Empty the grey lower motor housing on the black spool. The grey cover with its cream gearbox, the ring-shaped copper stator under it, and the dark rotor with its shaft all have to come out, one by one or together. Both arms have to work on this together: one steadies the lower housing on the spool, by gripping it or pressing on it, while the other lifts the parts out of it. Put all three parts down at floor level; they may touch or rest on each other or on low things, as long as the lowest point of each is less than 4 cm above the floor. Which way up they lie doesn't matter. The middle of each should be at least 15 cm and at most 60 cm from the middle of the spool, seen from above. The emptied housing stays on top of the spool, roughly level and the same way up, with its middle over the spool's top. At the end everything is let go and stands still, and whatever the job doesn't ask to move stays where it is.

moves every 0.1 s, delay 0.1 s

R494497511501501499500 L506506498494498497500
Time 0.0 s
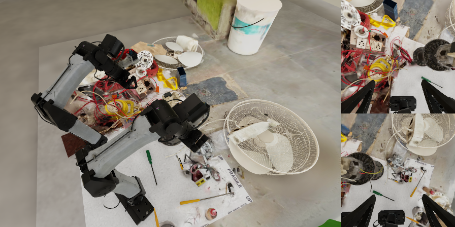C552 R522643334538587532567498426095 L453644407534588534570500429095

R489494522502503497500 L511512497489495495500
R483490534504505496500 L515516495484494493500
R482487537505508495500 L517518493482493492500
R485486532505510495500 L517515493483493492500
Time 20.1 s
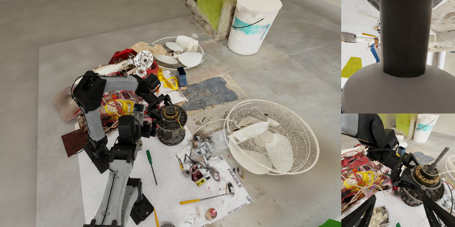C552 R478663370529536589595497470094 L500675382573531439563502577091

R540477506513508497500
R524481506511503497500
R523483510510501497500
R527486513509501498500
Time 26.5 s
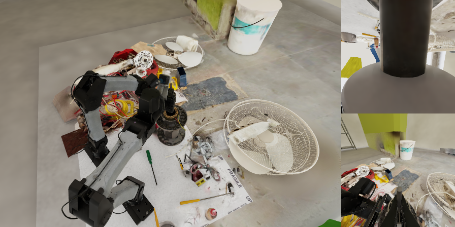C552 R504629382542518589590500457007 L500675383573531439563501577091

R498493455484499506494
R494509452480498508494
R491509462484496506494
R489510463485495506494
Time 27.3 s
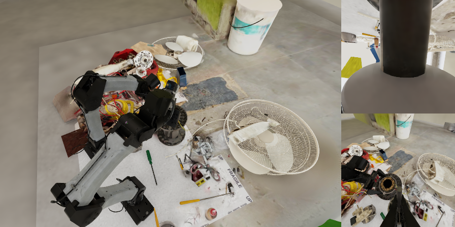C552 R506631358539553575589498455007 L500675383573531439563501577091

R491512472487495506494
R491517472485495507494
R489522472484494508494
R491518476487495507494
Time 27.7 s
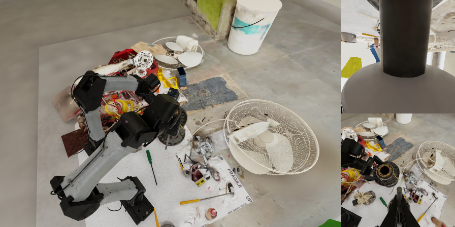C552 R505637346533570564590497457007 L500675383573531439563501577091

R491524476486495507494
R490528478486495508494
R491525481488495507494
R492532482486496508494
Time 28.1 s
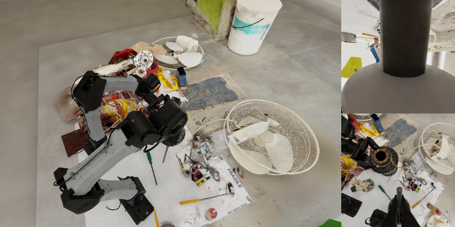C552 R504644339526580553591497459007 L500675383573531439563501577091

R492541482484497509494
R493543482483498509494
R493546482482499510494
R494546482482499509494
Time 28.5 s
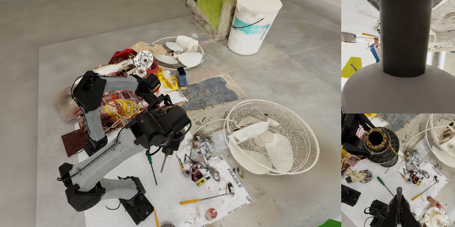C552 R504654335520588543592498461007 L500675383573531439563501577091

R494547483483499509494
R494548483482499509494
R494547484482498508494
R494545485483498507494
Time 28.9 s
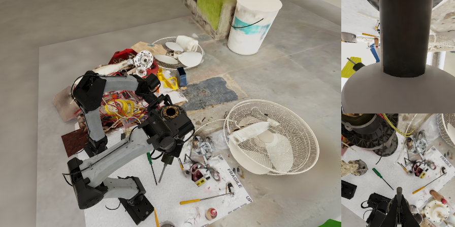C552 R503669330511596525592499461007 L500675383573531439563501577091

R494546484482498508494
R493546482481498508494
R493545482481498508494
R491546481481499509494
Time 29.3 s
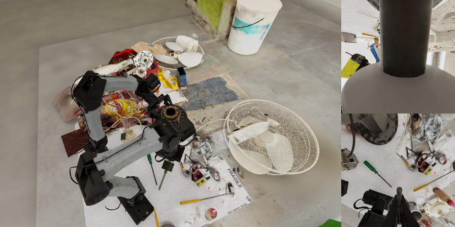C552 R503681328505599511593499463007 L500675383573531439563501577091

R491546480480499509494
R490543480481499509494
R489543479482500508494
R489542479483500507494
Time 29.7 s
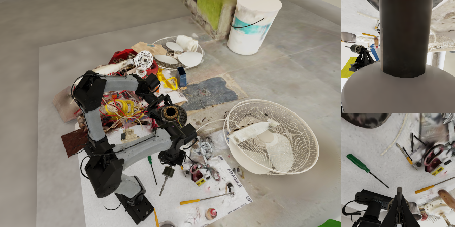C552 R503696325498600495594500465007 L500675383573531439563501577091

R488537480485500507494
R488534483488501506494
R488528486491501504494
R488524486492501504494
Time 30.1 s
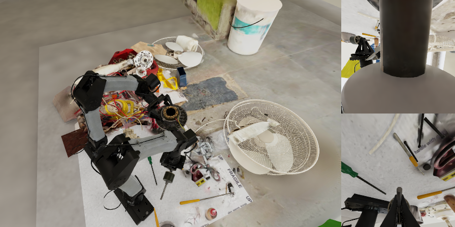C552 R504706323495599488594500466007 L500675383573531439563501577091

R487520486493501504494
R486518486493501505494
R485515485493501505494
R484511485492501506494
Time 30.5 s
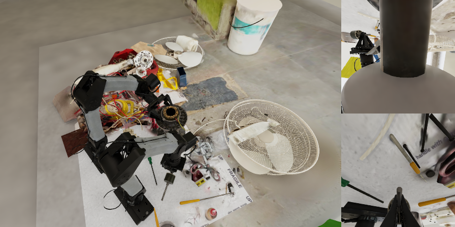C552 R505712324497599488594499466007 L500675383573531439563501577091

R483510484492501506494
R482510484492501506494
R481509483492501506494
R481510482492501507494
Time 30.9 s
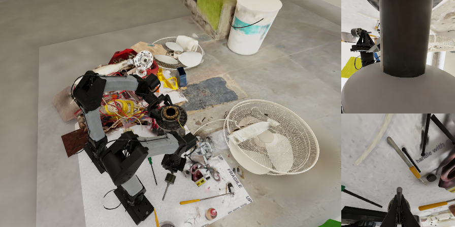C552 R505715324498599489594498466007 L500675383573531439563501577091

R481511483492501507494
R481510483492501507494
R481507482492501507494
R481504482492501507494
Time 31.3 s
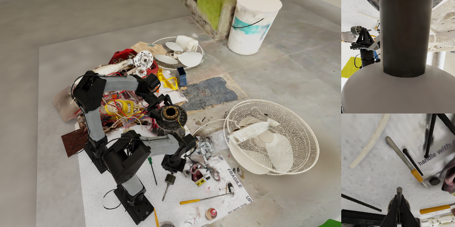C552 R505717325498599489594498465007 L500675383573531439563501577091

R480503482492501507494
R480503482492501507494
R480503481491501507494
R480503481491501507494
R479503481491501507494
R479503481491501507494
R479503481492501507494
R479503481492501507494
R480503482492501507494
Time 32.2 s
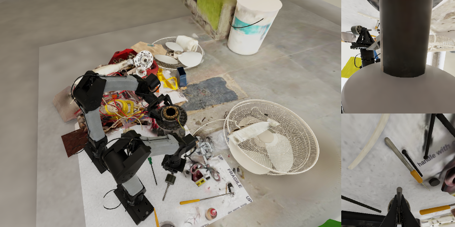C552 R505717325498599489594498465007 L500675383573531439563501577091

R480502482492501507494
R480502482492501507494
R480502482492501507494
R480502482492501507494
R480502482492501507494
R481501483492500507540
R481501484492500507540
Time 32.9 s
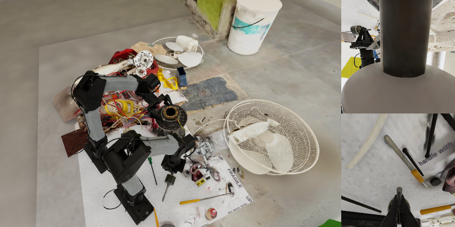C552 R505717324498599487594498465012 L500675383573531439563501577091

R489487491496501505540
R499473501500502502540
R505453510503503500540
R512438519507504497525
